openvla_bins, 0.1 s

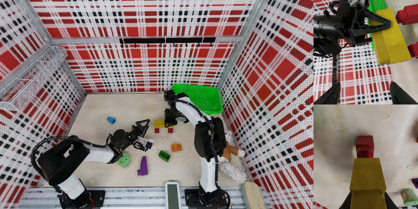R 65 122 815, -23 62 75, -2 77 -64, 30. L -55 117 750, 71 -52 48, -14 56 82, 73. Camera 805, -1 -64 -77

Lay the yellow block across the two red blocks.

128 128 128 128 128 128 0 128 128 128 128 128 128 200
